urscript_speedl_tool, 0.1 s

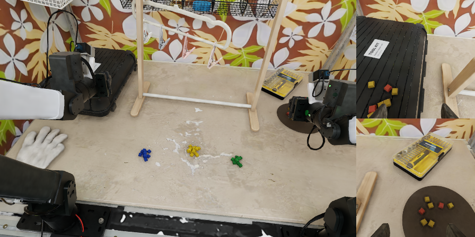R 404 430 509, 13 42 90, 99 -6 -11, 57. L -235 390 557, 5 36 93, 100 -8 -3, 57. Camera 539, 2 71 71, 100 -3 0

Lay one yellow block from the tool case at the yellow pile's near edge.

speedl(in_tool([-0.005, 0.031, 0.043, -0.05, -0.59, 0.14]), a=5) # right
rq_move(134) # right
speedl(in_tool([0.037, -0.043, -0.001, 0.14, -0.62, -0.03]), a=5) # left
rq_move(133) # left
